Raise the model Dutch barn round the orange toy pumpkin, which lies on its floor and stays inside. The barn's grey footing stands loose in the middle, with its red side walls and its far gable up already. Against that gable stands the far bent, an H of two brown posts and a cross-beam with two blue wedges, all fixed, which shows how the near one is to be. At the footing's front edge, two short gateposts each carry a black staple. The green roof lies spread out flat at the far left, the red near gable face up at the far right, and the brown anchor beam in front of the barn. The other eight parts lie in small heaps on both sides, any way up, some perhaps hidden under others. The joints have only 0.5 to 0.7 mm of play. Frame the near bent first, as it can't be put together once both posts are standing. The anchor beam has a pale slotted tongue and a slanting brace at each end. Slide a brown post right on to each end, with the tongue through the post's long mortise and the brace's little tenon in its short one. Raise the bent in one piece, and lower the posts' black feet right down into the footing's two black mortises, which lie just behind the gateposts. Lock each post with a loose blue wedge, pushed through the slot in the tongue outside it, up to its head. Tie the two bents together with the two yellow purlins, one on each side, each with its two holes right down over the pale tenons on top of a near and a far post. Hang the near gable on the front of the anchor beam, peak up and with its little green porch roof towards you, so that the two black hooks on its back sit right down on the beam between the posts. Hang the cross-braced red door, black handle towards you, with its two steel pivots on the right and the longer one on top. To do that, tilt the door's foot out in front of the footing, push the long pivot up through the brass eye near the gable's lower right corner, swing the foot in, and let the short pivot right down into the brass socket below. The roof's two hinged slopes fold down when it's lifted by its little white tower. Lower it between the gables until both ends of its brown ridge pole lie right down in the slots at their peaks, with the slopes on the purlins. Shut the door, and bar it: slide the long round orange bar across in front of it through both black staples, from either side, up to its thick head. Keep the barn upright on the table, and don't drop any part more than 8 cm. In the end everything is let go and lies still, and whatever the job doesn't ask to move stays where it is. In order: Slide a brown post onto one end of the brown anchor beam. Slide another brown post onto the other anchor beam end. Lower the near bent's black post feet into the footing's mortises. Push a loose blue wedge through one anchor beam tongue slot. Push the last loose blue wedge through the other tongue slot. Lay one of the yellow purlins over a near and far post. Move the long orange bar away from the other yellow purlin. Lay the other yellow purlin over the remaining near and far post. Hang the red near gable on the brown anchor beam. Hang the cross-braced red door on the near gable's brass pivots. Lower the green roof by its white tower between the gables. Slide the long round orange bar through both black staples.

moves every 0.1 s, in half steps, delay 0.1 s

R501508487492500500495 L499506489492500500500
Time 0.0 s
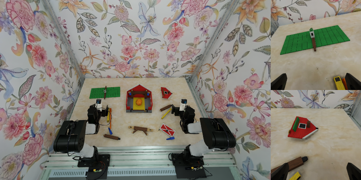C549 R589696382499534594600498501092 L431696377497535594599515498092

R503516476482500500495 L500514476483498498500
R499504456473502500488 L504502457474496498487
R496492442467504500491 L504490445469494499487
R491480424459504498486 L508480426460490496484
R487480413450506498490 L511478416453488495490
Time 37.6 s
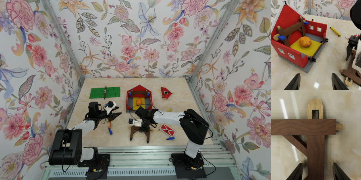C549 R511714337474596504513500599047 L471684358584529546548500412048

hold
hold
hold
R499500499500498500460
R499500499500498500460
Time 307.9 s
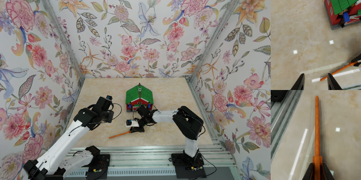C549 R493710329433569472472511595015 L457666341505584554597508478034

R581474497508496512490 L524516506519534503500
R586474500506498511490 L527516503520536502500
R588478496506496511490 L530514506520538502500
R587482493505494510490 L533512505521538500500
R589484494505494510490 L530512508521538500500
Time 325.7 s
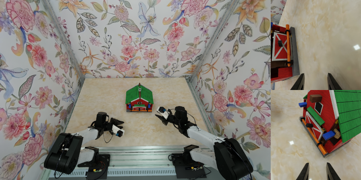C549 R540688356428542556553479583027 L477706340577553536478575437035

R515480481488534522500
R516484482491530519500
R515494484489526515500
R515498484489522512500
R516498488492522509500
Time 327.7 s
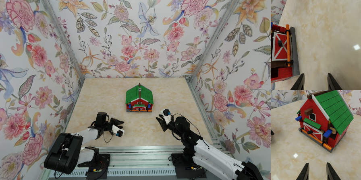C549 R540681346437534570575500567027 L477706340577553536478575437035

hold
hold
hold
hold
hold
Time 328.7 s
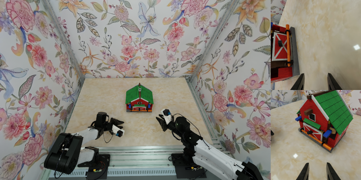C549 R540681346437533570575500566027 L477706340577553536478575437035

hold
hold
hold
hold
hold
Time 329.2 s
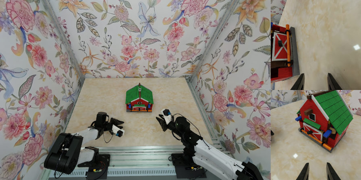C549 R540681346437533570575500566027 L477706340577553536478575437035

done
